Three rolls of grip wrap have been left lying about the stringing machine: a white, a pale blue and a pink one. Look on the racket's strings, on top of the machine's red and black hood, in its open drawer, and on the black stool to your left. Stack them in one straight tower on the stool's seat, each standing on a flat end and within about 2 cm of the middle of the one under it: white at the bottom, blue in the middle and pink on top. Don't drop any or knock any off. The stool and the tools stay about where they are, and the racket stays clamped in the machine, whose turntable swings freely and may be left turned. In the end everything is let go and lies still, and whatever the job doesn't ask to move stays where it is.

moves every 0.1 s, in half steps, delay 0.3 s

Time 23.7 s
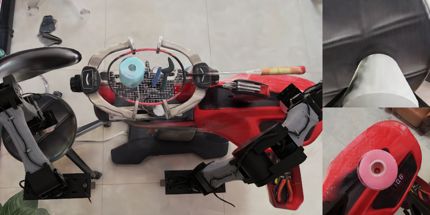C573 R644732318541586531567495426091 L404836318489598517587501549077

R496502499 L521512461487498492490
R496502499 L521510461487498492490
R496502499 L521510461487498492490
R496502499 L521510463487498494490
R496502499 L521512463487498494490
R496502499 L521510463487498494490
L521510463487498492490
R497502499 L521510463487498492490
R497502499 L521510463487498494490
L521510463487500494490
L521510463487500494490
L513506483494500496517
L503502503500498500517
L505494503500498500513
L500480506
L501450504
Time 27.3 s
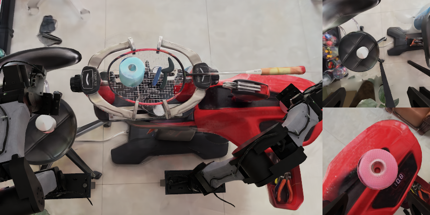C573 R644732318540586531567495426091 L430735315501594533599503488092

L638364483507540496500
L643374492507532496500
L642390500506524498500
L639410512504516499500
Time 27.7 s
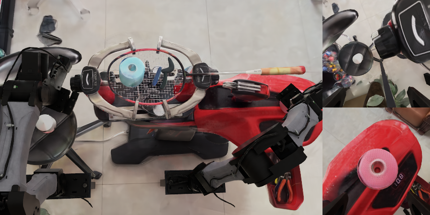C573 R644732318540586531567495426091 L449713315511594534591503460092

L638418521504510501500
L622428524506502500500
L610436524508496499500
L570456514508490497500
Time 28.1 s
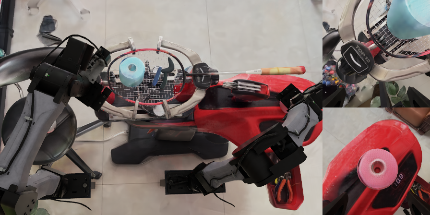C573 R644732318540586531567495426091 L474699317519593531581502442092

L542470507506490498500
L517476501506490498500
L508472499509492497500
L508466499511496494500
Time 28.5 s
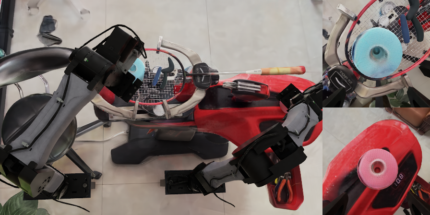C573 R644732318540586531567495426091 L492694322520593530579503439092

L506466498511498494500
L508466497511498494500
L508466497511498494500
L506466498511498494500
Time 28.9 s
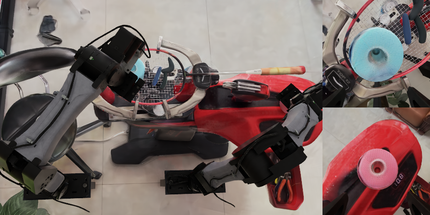C573 R644732318540586531567495426091 L492695322517594529581503441092

L502470499509498495500
L499476498507498496500
L499482498
L499490498
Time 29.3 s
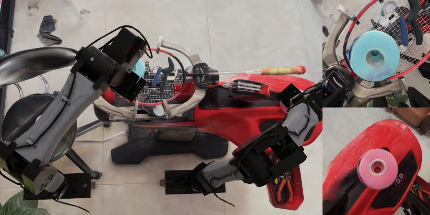C573 R644732318540586531567495426091 L494693322518593531581504442092

hold
hold
hold
hold
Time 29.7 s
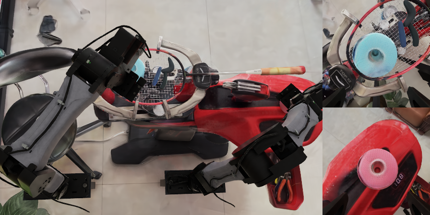C573 R644732318540586531567495426091 L493691322519592534582504443092

R499520498 L497522505
R501542496 L495542510
R515556508 L506560525
R536558526 L519568544
R554546541504500494500 L536556562
R562532546506500492500 L543556572
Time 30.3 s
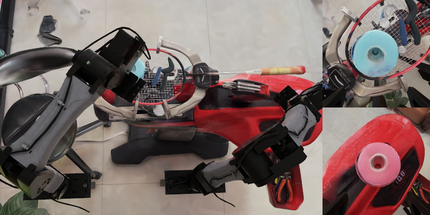C573 R642736316538587530567496426091 L493693321518593533582504443092

R564504550509500489500 L539552565
R563484548510498486500 L533534559
R546478537509498489500 L524512545505502496500
R533484529508498491500 L516506535505502496500
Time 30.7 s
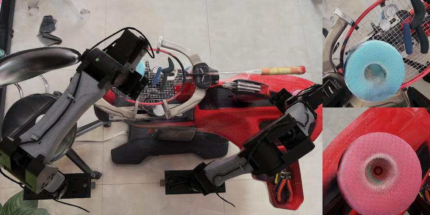C573 R645747318535590527567496426091 L496700326518593532582504442092

R524488521506498492500 L512512528
R522490520504498494500 L508518525
R521490518504498494500 L508518525
R521490518504498494500 L508518525
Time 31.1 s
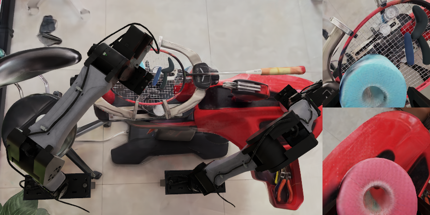C573 R650746321538588529567496426091 L499701329519592533582504442092

R516492516504498494500 L507516521
R510494511503498495500 L505508513
R505496509 L504500507
R502496506
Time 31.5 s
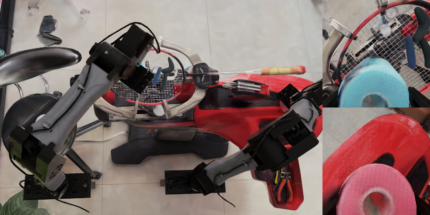C573 R651746323539587530567496426091 L499702331518593533582504442092

R501498504
hold
hold
hold
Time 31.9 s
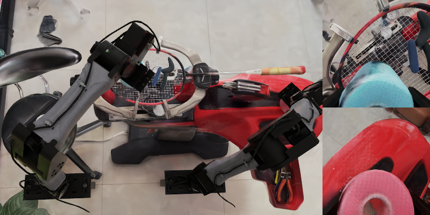C573 R653745324540586531567495426091 L500703333519592534581505442092

R498500501500500500471 L499500498500500500471
R498500501500500500471 L499500498500500500471
R499500498500500500484 L499502498500500500485
R499500498500500500485 L499502498500500500488
R499500498500500500485 L497500499500500500488
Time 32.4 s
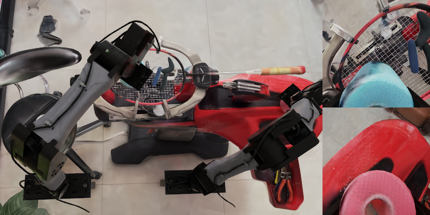C573 R653745324540586531567495426078 L500703333519592534581505442077

R498500501500500500485 L499500498500500500488
R498474501 L499476498
R499448498 L499452498
R476424472506494506490 L466442482500496500490
R449408443515490512490 L428452457497494503490
R403390421522482520490 L373474425491486505490
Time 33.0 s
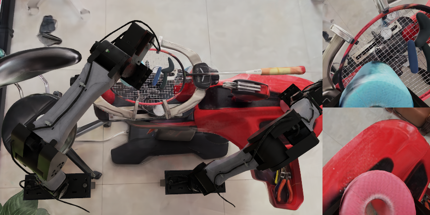C573 R653745324540586531567495426078 L500701333520592535581505442076

R375384405526478527490 L342472402491480505490
R344394420527470535490 L329476393494476502490
R321410438526464544490 L333488394496474501490
R302426458522462552490 L339518400494472500490
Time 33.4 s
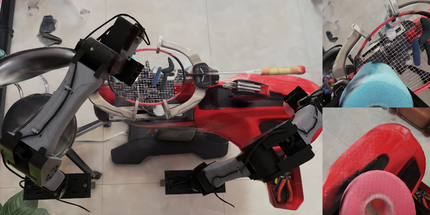C573 R648732317536585538569503428078 L490695332518591538585505447076

R287434469519462557490 L344542407492470501490
R279436482516462560490 L355572421491466499490
R277432491514464561490 L367590433495464497490
R278428506512464561490 L389614460501462496490
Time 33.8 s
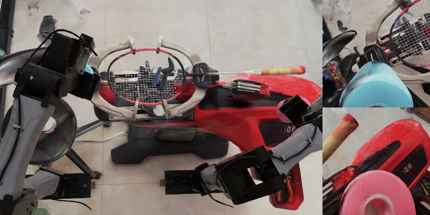C573 R629715308519583553577521439078 L461691319510589544593506465076

R277424521510464562490 L406624485507462496490
R278428529506466561490 L424634511511462496490
R281432528500470563490 L432638529516462499490
R286438530493474566490 L438640542521462499490
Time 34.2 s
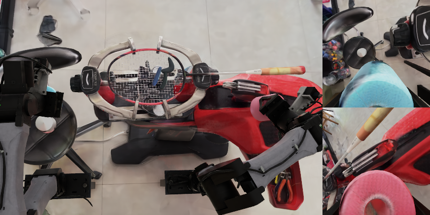C573 R602706308491581558579542455078 L438708307499592539599505491076

R295440532488478565490 L436644549522460501490
R302446533483480563490 L433646552520458502490
R310450537478482560490 L430644555520458504490
R319456545473482558490 L426642557523460507490
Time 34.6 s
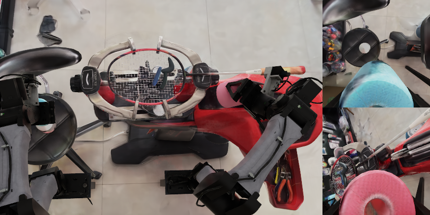C573 R571697317460575553575560472078 L428733306493593537599503510076

R326462553470484555490 L424640555524460509490
R328470554467482551490 L422640550525464511490
R328468552466480550490 L422636550525466513490
R328468548465478546490 L427636546526470514490
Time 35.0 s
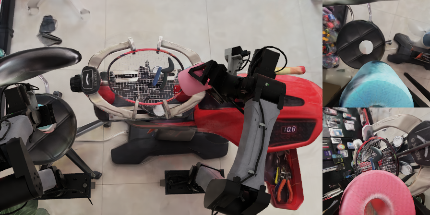C573 R541691323436567537564574478078 L420761309489594533596501528076

R326470542464476544490 L431636545524472515490
R322474531460474539490 L438616553527480516490
R322476523460474537490 L444598553527486516490
R322480510458474533490 L459566541522490514490
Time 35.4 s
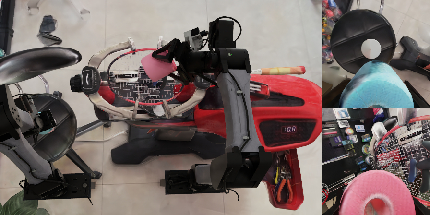C573 R514690333420558516553581474078 L413790309485594530591501542076

R324484498459474529490 L474546528517492511490
R344484488462476524490 L482520517511494507490
R361484482465478520490 L487506506506494506490
R401484481471486514490 L492498501503494503490
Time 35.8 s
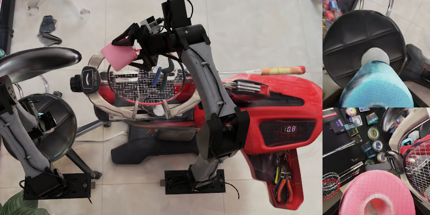C573 R486690338412547495546583469078 L408809314480591536589501546076

R428482482478492510490 L496500495501494502490
R461482484484496508490 L497502492
R480482486485498507490 L497502492
R489486487487498506490 L499502492
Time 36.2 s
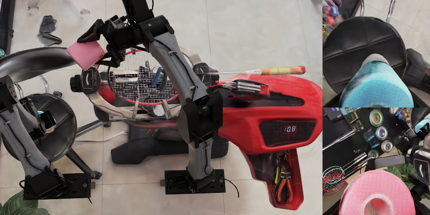C573 R465690338410540480545582464078 L406810317478589540589501546076

R491488486489496506490 L501504491
R493490485489496504490 L501504491
R494490483489494504490 L503504490
R495492485491496503490 L504502492
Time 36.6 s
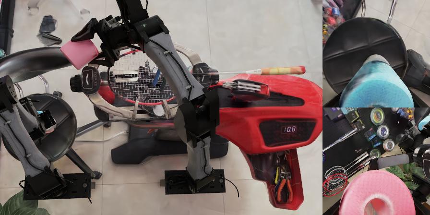C573 R462689338410539480543582462078 L406810317476588540588502548076

R495498487492496501490 L503500497
R498502488494498500490
R501504491
R503504497
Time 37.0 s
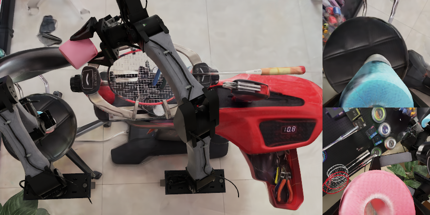C573 R461687337409536478542582461078 L405810316476589540587502549076

R504506499
R504506499
R502504499
R502504499
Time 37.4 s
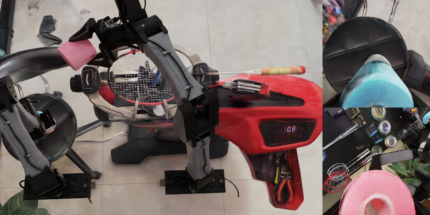C573 R461687336409535477542581460078 L405810316476589540587502549076

R502504499
R502504499
R502504499
hold
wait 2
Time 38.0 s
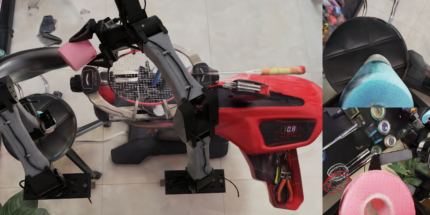C573 R461687336409535477542581459078 L405810316476589540587502549076

R501496502
R501496502
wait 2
L494506508
L491514518
L489524523
L491534522
L495538510
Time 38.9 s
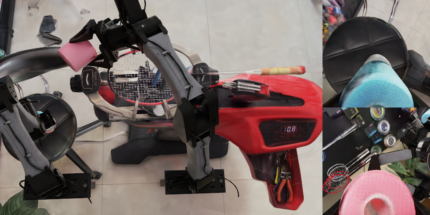C573 R461688336410535476542580458078 L405810317476588540587502549075

L501538497
L504530492
L503520495
L500512500
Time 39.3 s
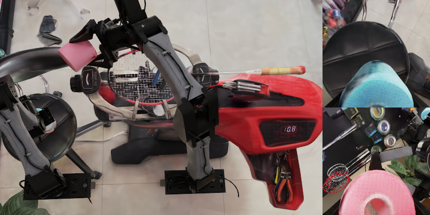C573 R461688336410535476542580458078 L403814320475588541587502549075

L499508503
L499510503
L498510501
L499508498
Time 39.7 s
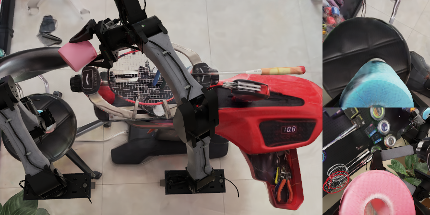C573 R461688336410535476542580458078 L404816319476588540587502549075

L503508495
L504506494
L503504497
hold
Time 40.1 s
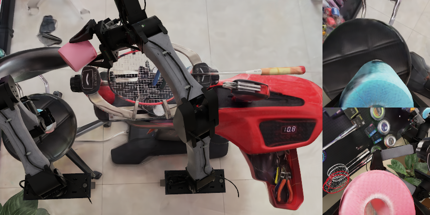C573 R461688336410535476542580458078 L403816320476588540587502549075

hold
hold
L498498501501500502518
L498498501501500502518
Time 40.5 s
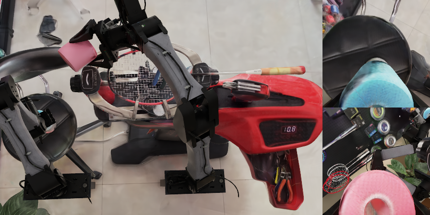C573 R461688336410535476542580458078 L404817319476589539587502549075

L498498501501500502513
hold
hold
hold
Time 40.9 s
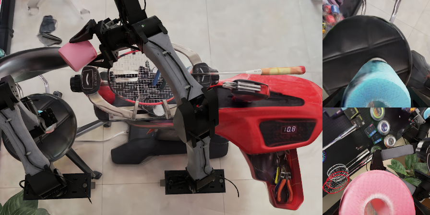C573 R461688336410536477542580458078 L404817319476589539587502549092

L502492499
L503484495
L509456484
L515428476
L521382482515500499500
L520352502529498499500
L527326523551496487500
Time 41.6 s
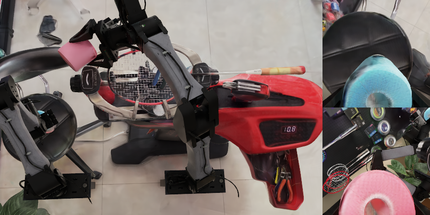C573 R461688336409536477542581459078 L406816316477590536587503549092

L532314540568496477500
L537304547579500467500
L536298551584504461500
L544294548582514455500
